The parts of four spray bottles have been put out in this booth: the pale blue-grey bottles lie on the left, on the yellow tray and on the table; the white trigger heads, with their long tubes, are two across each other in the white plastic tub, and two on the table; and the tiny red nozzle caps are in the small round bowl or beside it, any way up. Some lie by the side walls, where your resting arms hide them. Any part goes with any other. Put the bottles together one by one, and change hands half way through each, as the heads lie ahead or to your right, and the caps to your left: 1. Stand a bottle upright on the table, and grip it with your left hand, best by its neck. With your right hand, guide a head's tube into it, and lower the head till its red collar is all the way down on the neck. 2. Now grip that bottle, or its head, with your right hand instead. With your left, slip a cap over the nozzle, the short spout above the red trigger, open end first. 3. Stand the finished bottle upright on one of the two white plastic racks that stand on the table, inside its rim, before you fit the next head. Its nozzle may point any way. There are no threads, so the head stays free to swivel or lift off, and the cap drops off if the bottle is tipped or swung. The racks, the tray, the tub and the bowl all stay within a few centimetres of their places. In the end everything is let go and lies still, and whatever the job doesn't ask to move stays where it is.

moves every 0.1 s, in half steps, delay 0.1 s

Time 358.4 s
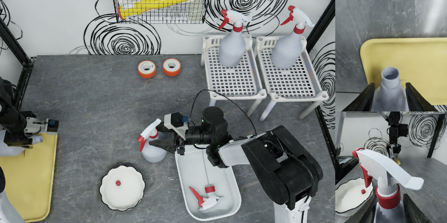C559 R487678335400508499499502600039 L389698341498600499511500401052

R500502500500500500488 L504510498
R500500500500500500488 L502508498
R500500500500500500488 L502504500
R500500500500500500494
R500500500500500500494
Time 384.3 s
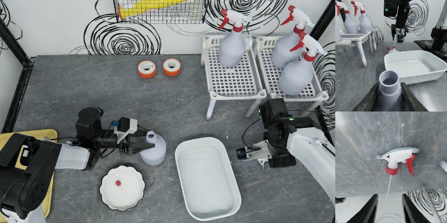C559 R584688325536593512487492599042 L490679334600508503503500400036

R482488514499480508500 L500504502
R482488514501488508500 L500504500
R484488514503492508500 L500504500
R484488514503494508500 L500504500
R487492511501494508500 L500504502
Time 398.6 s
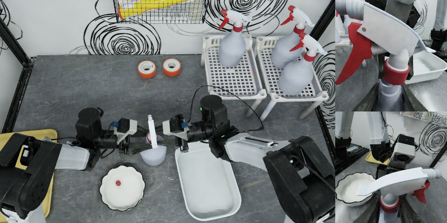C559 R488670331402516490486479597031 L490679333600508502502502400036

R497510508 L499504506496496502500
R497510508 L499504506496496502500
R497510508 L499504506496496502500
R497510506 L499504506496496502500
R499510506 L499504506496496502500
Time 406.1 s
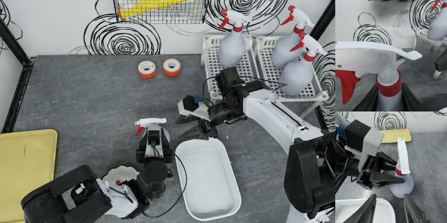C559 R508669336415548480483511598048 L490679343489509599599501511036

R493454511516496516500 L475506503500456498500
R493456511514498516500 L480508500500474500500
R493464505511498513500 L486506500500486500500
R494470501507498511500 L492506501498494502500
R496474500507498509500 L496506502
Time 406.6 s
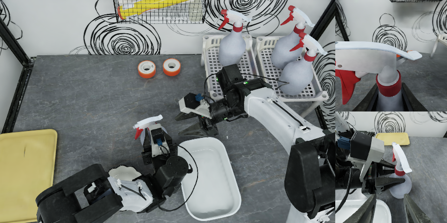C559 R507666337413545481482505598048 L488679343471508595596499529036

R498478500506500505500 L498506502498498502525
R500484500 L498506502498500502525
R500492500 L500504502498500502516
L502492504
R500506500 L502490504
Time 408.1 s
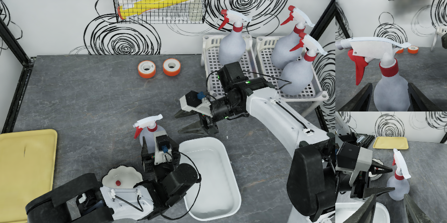C559 R507663337412543482482502598048 L492676332476511596597507523060

R496502514506512505500 L530458435501548494500
R502500502507524507500 L519478440491566509500
R505492493511532511500 L524482444484580518500
R510488481514546516500 L516488451476588532494
R512484481518556518500 L507496457469594545494
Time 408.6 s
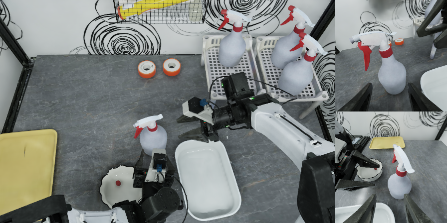C559 R509666333409541495496503600048 L490678321507522597597522488058

R507486495519570524500 L494508463465594556493
R497480512523580529500 L484520462462594566500
R468480537522586533500 L483530456462596572494
R447476556522592537500 L480540447459598576495
R429474573522588537500 L478536447459600576493
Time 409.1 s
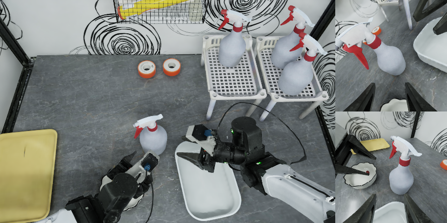C559 R505673325412533532534500594048 L479681318533555577564547439048

R427482580518584536500 L478520449460600572495
R453482575515570530500 L475508453462600568493
R472470565515556526500 L471508452462598568495
R494446556517540524500 L467514454460596570494
R501446544518528520500 L463518456460594570500
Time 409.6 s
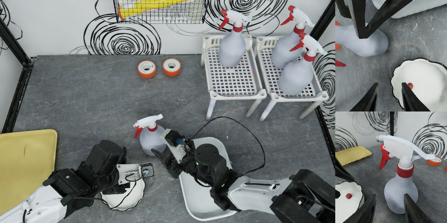C559 R493677332424525560562501578048 L470686313526588539501541409038

R505462527513518513500 L460514461462590566494
R502474516511510509500 L459510469463588564495
R499478512509508507500 L468506478470574553495
R499480510509506507500 L473504489477562544500
R497484510507506507500 L485506494489544527500
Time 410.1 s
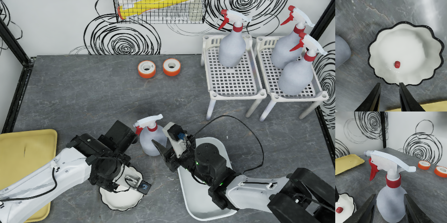C559 R493674334427520566567501574048 L463691309498600509448506415030

R497486506506502505500 L496510500496530516500
R498490504 L506522503502520504500
R500494502 L511536505502512500500
L512546503502508496500
L515548508505506494500
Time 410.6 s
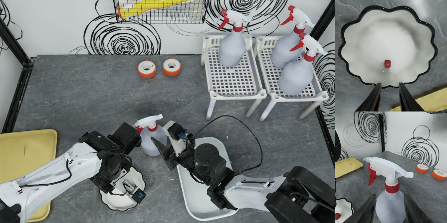C559 R493672335428516567568501573048 L459698307489599503438495421030

L517538510507504493500
L519528514507504493500
L518518516507504493500
L518512516507504493500
L517506512507504493500
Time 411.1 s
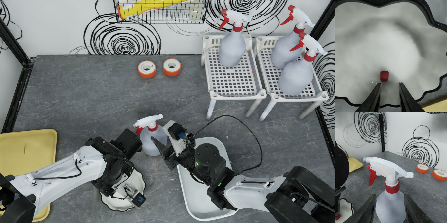C559 R493672335428516567568501573048 L460704307489599503438495422030

L517502512507502493500
L515500510507502493500
L515498510505502493500
L515498510505502493500
L513498508505502494500
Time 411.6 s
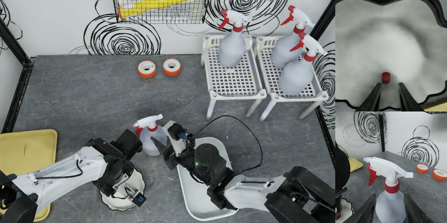C559 R493672335428516567568501573048 L460704308489599505438497422030

L511496505503502494500
L510498501
L506498499
L506498499
L504498498
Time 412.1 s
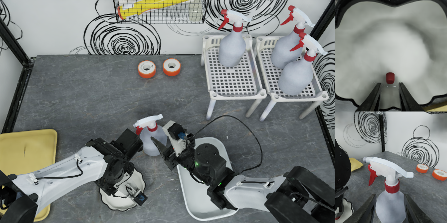C559 R493672335427516567568501573048 L461704309491599506437499422030

L502498498
hold
hold
hold
hold
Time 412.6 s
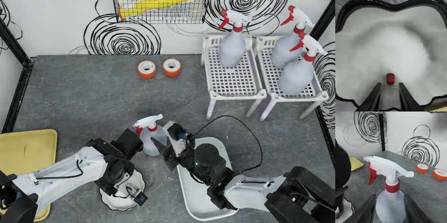C559 R493672335427517567568501574048 L461704309492600506437499422030

R496498504 L502500502
R493498511 L502504504502500500500
R485498522500500500496 L502514502
R481502530 L500522500
R481510530498502498495 L496524498
R483516528 L496522500
R488518519 L498516502
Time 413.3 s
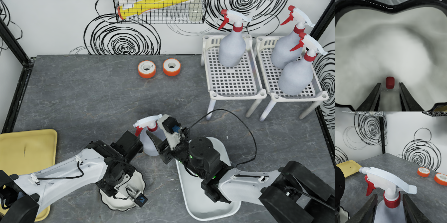C559 R488670340427515567567501574043 L462706308493600507437501423030

R492516513 L498514502
R499512508 L496514500
R501508506 L496512500
R502508504 L496512500498500504494
R502508504 L496512498498500504494
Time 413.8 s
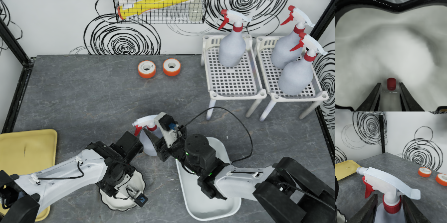C559 R487671341427516566567501574043 L462707309493599508437502423028

R502508504 L496510500498500504488
R502508504 L496506500498500502488
R502508504 L498504500500500502489
R502506502 L498502500500500502491
L498502502500498502492
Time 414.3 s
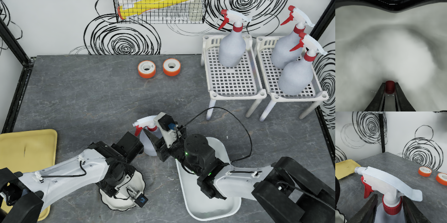C559 R487672341427517566567501574043 L462708308492600506437500423015

L498502502500498502495
L498502500500500502504
R502500502500500500494
R502500500500500500494
R502500500500500500488
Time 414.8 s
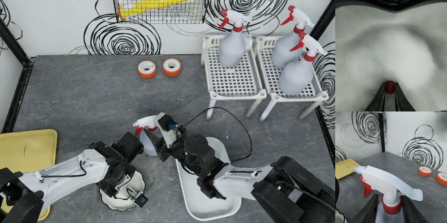C559 R487672341427517566567501574038 L462708308492600506437500423015

R502500500500500500488
R502500500500500500488
R502500500500500500488
R502500500500500500494
R500500500500500500494
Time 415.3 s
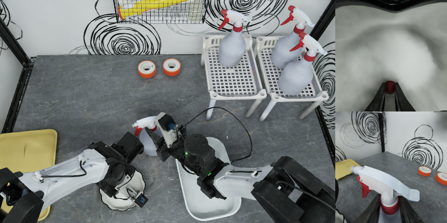C559 R487672342427517567568501574032 L462708308492599506436500423015

R500500500500500500494 L493488495498500504500
R500500500500500500504 L489476489493500505500
L491460491496500504500
L496448496
L500442502
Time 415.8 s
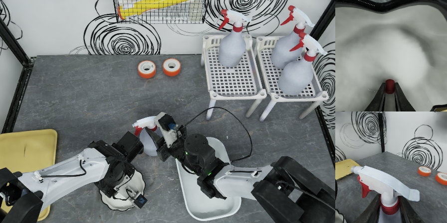C559 R487672342427517567568501574032 L461706307490599503436496423015

L502440504
L502446502504498496500
L500454500
L500458500
L502458504506500497500
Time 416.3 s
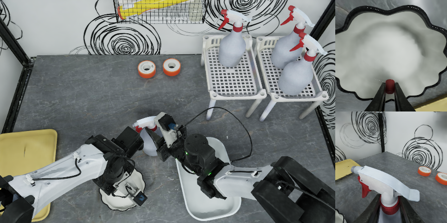C559 R487672342427517567568501574032 L461701308490599503437496423015

L503456506506500497500
L503454506507500495500
L504460504507500495500
L504466502506500497500
L502470502504500496500
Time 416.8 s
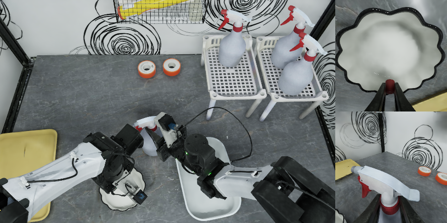C559 R487672342427517567568501574032 L461698308490599504436497423015

L502472502504500496500
L504474504504500496500
L504474504506498497500
L504478504504500496500
L502484502
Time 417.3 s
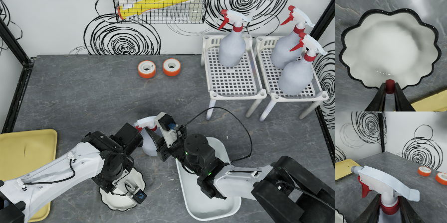C559 R487672342427517567568501574032 L461695308491599506436499423015

L500494500
hold
hold
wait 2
R495500493500492500500 L508496501501490490500
R491502489500484500500 L516490504500478480500
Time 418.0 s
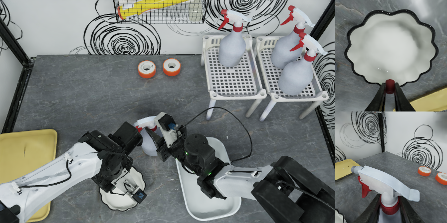C559 R487672342427517567568501574032 L461694308491599506437499423015

R491504489500474500500 L525474511503458460500
R491508487498464500500 L534460520504442444500
R492512485498456500500 L539444531508424428500
R488514481498450500500 L543438533507412418500
R488514479496446498500 L544434535508406412500
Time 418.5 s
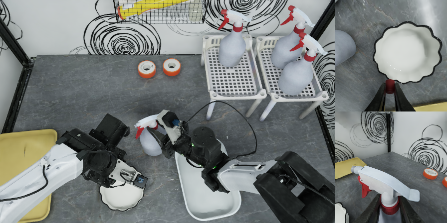C559 R488672343417516554555501584032 L464685312518597514470519406015

R488514479496444498500 L548430540508404408500
R490510479496448498500 L547424546509404406500
R492506481496452498500 L547420552511404405500
R492502479496462498500 L542416555513404405500
R492500479496472498500 L538412557515406403500
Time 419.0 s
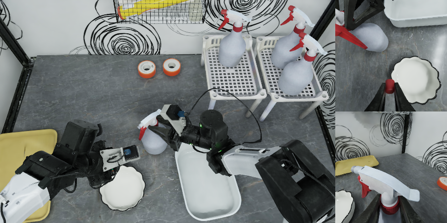C559 R488672344406515531532501595032 L468673316547578541540523411015

R492500479496480498500 L542414557514416411500
R492502483496486500500 L544418557515424419500
R493502487498490500500 L541434561513442437500
R495500491498494500500 L533450562511454453500
R497500494 L522464559510470469500
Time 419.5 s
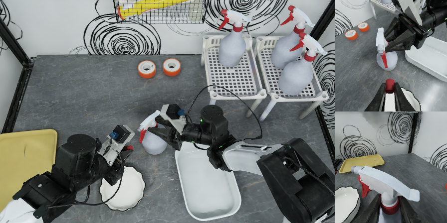C559 R487672342405516525526502597032 L476663322553556564577501436015

R497500494 L518476550508480481500
R497500494 L514472538512488485500
R498500496 L511466529513492487500
L511464525515494488500
L509466523513496489500
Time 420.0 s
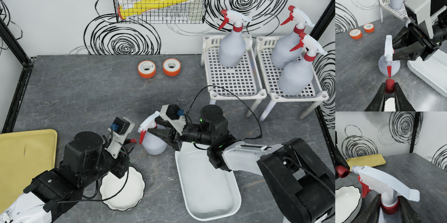C559 R487672341404517523524503597032 L476664325551555567581497441015

L510468521513496491500
L510470521513498491500
L510472519513498491500
L508478515511498493500
L505484511506498497500
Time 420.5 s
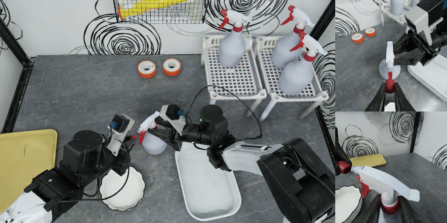C559 R487672341404517523524503597032 L477661327551550570581497442015

L502492504
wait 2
L500504498
L500504498
L500504498
L500504498
L498504498
L498504500
L498504500
L498504500
L498504498
hold
L498504500
L498504500
hold
L502500502496500500500
L506496505494500501500
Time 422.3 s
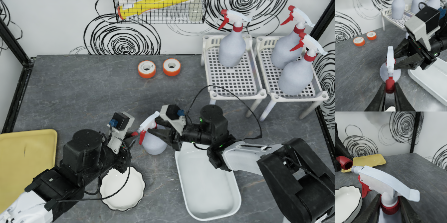C559 R487672341404517523524503597032 L478660328551549571582498442015

L509494511
L511492513
L509496513
L507498511
L505494509
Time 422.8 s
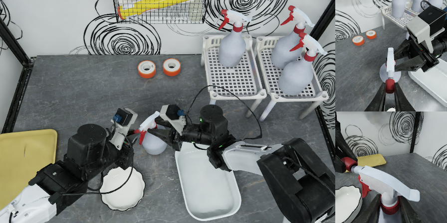C559 R487672341404517523524503597032 L479660330550552569582497442015

L503490506
L502490504
L502492504
L502492502
L502492502
L502494502
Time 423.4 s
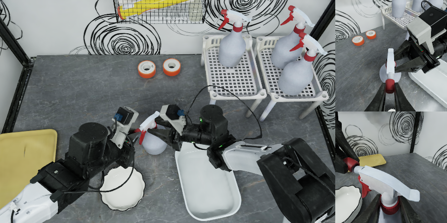C559 R487672341404517523524503597032 L479659331551551569582497443015

L500496502
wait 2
L506508501
L510518503
L508526503
L506530503
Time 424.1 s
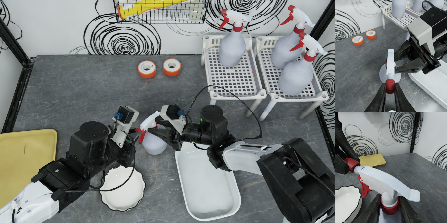C559 R487672342404517524525503597032 L480661332551551569582497443015

L504530498
L502528498
R498498496 L502524498
R496498496 L504518500500500500500
R497498494 L506512503506500497500
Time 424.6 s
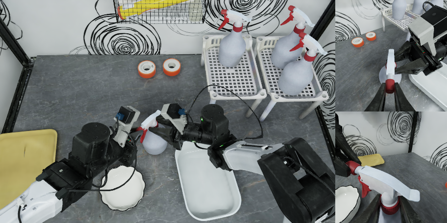C559 R488672342405517525526503597032 L481661333551549571582496443015

R495498493 L506506505513500493500
R495498493 L506502505519500488500
R493498491 L506496505526500483500
R493498491 L504494504531500479500
R493498489 L504490504533498478500
